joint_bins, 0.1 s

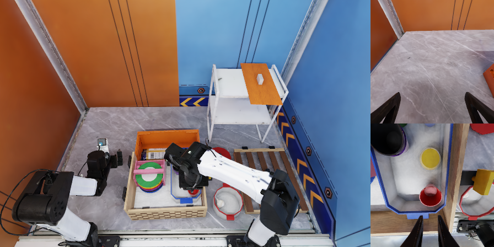R joints 54 92 79 -75 4 51, 181 -80 151, 8 -3 -100, 3 -100 4, 21. L joints -3 92 21 45 -11 0, 383 320 82, 90 16 -41, 13 -99 -9, 97. Camera -140 -52 891, 65 0 -76, -1 -100 -1

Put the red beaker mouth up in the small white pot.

129 130 129 128 128 130 53 128 128 128 128 128 128 254
